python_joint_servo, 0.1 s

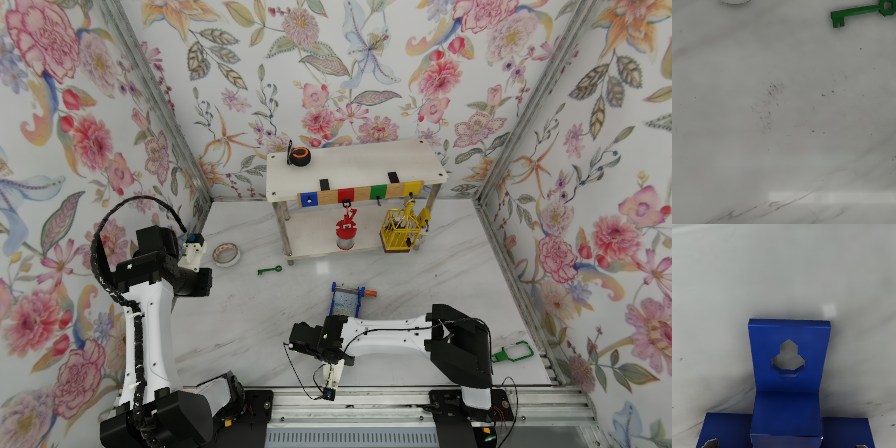R joints 76 112 78 -54 15 -94, 130 36 37, 26 -4 -97, 18 98 1, 55. L joints 22 68 73 -74 9 20, 235 372 222, 39 -1 -92, -1 -100 1, 23. Camera -110 31 878, 64 1 -77, 0 -100 -1
right.servo_j([1.320, 1.953, 1.361, -0.945, 0.269, -1.644])
right.gripper.move(0.055)
left.servo_j([0.377, 1.181, 1.271, -1.293, 0.160, 0.356])
left.gripper.move(0.023)

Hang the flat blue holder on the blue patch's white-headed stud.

right.servo_j([1.312, 1.977, 1.334, -0.894, 0.262, -1.660])
right.gripper.move(0.056)
left.gripper.move(0.024)
